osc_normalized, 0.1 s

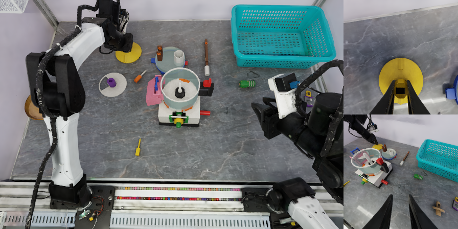R 236 -220 207, 77 36 -53, 42 -91 0, 30. L 581 215 44, 49 -9 -87, -18 -98 0, 24. Camera 5 -2 693, 38 3 -92, 1 -100 -3

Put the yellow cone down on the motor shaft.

[0.000, 0.000, 0.000, 0.000, 0.000, 0.000, 0.35, 0.002, -0.001, 0.012, 0.000, 0.000, 0.000, 1.00]
